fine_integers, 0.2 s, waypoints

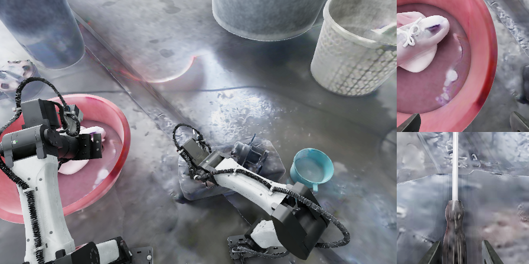R 270 -73 123, 49 0 -87, 7 -100 3, 42. L 275 272 316, 46 0 -89, -2 -100 0, 94. Camera -96 -39 907, 55 -4 -84, -11 -99 -3
27045,-7273,12283,30231,1151,7906,4179,27503,27249,31586,30525,-281,7404,9400

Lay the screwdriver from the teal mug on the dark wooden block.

25171,-9491,18103,30146,1462,6575,4184,27498,27245,31592,30523,-281,7405,9400
